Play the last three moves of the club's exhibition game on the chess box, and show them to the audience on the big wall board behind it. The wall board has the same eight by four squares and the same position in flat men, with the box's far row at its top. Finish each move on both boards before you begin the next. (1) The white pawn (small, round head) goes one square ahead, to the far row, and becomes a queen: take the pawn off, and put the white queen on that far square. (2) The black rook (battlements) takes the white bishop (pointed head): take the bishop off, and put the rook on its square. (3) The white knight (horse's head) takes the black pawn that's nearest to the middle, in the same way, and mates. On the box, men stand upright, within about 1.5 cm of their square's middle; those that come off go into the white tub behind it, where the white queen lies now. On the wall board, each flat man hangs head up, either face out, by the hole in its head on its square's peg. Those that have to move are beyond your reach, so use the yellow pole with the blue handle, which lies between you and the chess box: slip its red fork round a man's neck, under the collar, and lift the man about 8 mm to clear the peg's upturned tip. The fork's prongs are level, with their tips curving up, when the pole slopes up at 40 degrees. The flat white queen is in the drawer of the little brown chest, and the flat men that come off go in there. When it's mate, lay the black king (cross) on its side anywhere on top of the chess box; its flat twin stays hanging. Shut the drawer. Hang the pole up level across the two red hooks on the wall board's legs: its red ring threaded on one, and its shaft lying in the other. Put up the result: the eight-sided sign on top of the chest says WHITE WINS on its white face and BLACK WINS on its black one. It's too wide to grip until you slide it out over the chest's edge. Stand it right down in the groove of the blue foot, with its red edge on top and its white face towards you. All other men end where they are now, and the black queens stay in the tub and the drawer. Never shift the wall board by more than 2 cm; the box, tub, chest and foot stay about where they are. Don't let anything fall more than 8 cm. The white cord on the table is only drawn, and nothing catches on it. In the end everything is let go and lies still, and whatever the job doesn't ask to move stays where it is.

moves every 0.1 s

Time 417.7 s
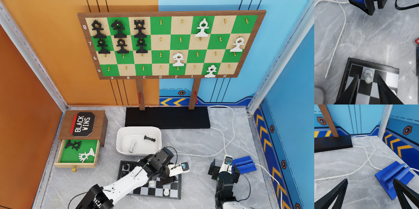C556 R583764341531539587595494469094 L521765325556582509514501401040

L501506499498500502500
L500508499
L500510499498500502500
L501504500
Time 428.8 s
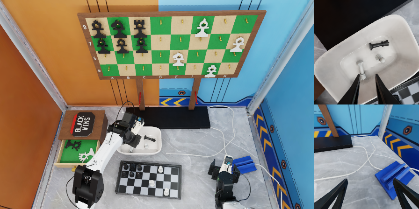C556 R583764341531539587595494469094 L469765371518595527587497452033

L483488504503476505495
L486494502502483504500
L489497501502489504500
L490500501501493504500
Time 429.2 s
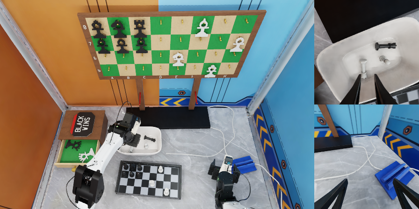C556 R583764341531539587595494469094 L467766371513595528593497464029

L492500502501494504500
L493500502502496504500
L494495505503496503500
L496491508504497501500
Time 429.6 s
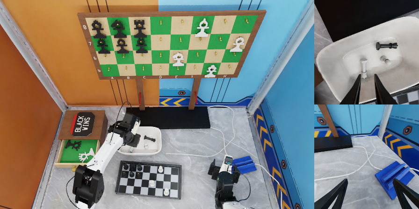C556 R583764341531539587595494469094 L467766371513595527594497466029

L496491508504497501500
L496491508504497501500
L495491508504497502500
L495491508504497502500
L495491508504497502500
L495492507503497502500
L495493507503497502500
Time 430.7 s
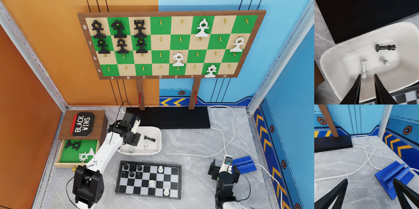C556 R583764341531539587595494469094 L468764372513595529594497466029

L495498504502498502500
L495498504502498502500
L495498503502498502500
L495498504502498502500
L495498503502498502500
L495498503502498502500
L495498503502498502500
L493505508502498506500
L492511513502498509500
L492521513500498511500
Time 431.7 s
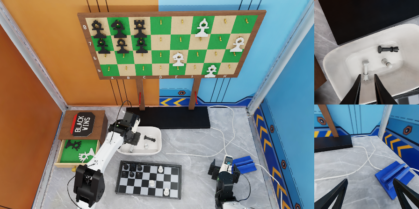C556 R583764341531539587595494469094 L467766374510595530595501468029

L493529508498499511500
L494523502497500509500
L495519499497500507500
L495515500498500505500
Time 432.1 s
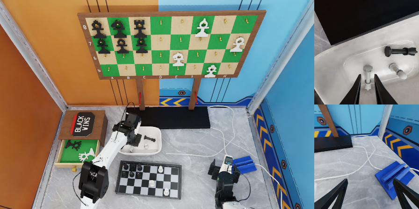C556 R583764341531539587595494469094 L466774375503596526595506468029

L496510500499500504500
L497512500498501504500
L497513499498501504500
L497514499498501504500
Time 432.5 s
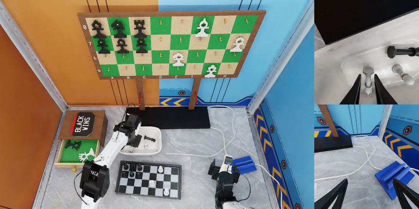C556 R583764341531539587595494469094 L465777375502597524595506468029

L497512499498501504500
L498510497498501503500
L498510496497501502500
L499509494497501502500
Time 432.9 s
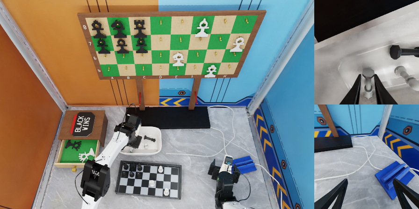C556 R583764341531539587595494469094 L465779374501597523595506468029

L499509493497501502500
L498509494497501502500
L498509494497501502500
L498509494497501502500
L498509494497501502500
L498509494497501502500
L498508494497501502500
L498508494497501502500
L498508494498501502500
L498506495
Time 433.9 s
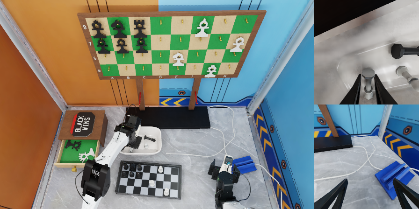C556 R583764341531539587595494469094 L465781373501598521594506468029

L499505496
hold
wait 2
L500501500500501501495
L500501500500501501495
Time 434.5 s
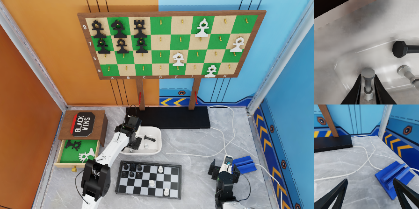C556 R583764341531539587595494469094 L465782373500598520594506467026

L500501500500501501490
L500501500500501501490
L500501500500501501490
L499501500500500501492
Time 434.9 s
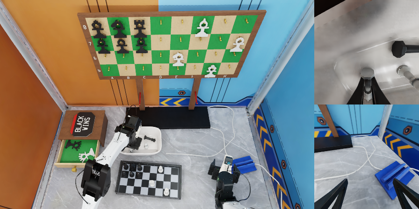C556 R583764341531539587595494469094 L465782373500598520594507467015

L499501500500500500493
L499501500500500500493
L499501500500500500495
L499501500500500501495
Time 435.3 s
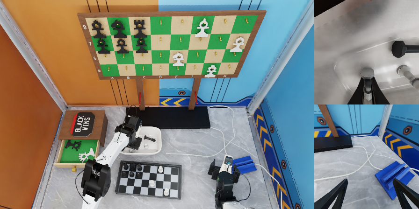C556 R583764341531539587595494469094 L465782373500598520594507467014

L499501500500500501505
hold
hold
hold
R493501492498497497495 L500491501502500500500
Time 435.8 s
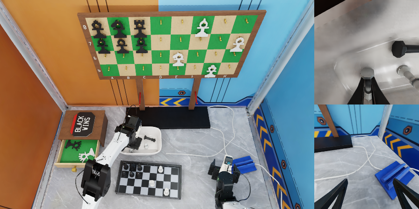C556 R583764341531539587595494469093 L465782373500598520594507467014

R486502485496494494495 L500482502505500499500
R475495480497490490490 L501468503507500497500
R469488479498487486490 L501455505510500496500
R477490485498490488492 L502454506510500496500
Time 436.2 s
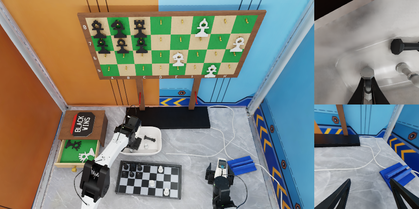C556 R574761337523537590597487481081 L465779372501598522594507467014

R479490486498491487500 L503444509512500495500
R478492484497490485500 L504438510513500495500
R478494484497490486500 L504442509512500495500
R476490483498489485500 L514443502509498490500
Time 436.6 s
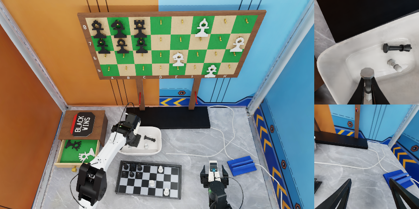C556 R566755334515533593597477493079 L465769373504596529594506467014

R475491482498489483500 L524443495507496486500
R477494483498491485500 L526448492505496485500
R478490485499492485495 L529455488503494483500
R479488488500492485495 L530462485501493482500
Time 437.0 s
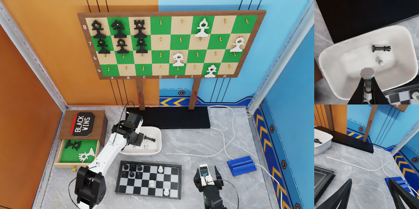C556 R556750330506530595593465505075 L472761371512594531595497470014

R476482489501492486490 L529469484499492482500
R473477489503491486490 L532471480497491481500
R469475488504490485491 L535469480496490480500
R474479489504491486500 L532468483497491481500
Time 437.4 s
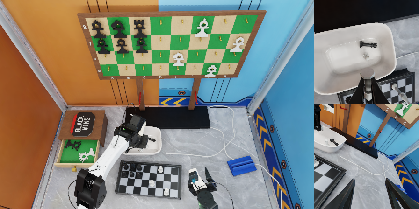C556 R545744326497527596587453516063 L481759364523594525596483478014

R475479488504491486500 L533465483497491481500
R474478487504491485500 L532465482496491481500
R474477488505492487500 L530466484496491482500
R472476488506492487495 L528468485496492483500
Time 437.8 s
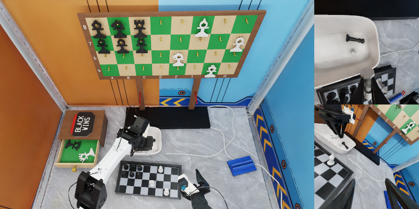C556 R535739321487523596578442525061 L490756359533592521594470486014

R472477488506492486495 L525468487496493484500
R476479490505493488491 L520470490498494486500
R479481492504494489490 L525464489498494484500
R482485493504495489490 L532456487497493482500
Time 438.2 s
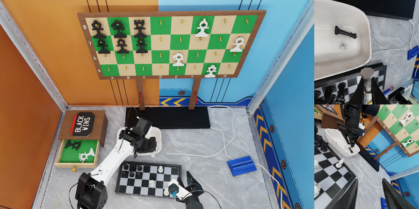C556 R526733317479520596568433529049 L496754355540590517592461494014

R487489496503497492495 L538455480493493480500
R493490499503499496500 L541455475490492480500
R499492501 L532458480492493483500
R500492501 L532459479490493483500
